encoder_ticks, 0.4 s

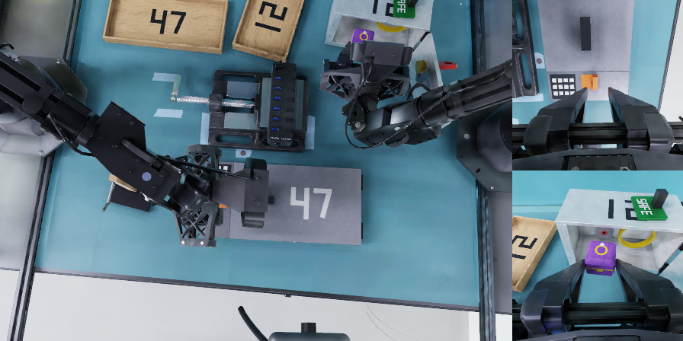R joints 9 19 39 -69 75 145, 142 -162 85, 91 -2 -41, -1 -100 2, 38. L joints -27 9 16 9 50 -34, -174 78 107, 1 -26 -96, -100 -3 0, 25. Camera -250 14 790, 20 1 -98, 8 -100 1
2148,2259,2490,1263,2904,3698,38,1737,2154,2232,2155,2619,1657,25

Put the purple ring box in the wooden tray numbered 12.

2143,2291,2298,1328,2971,3575,27,1737,2154,2232,2155,2619,1657,24
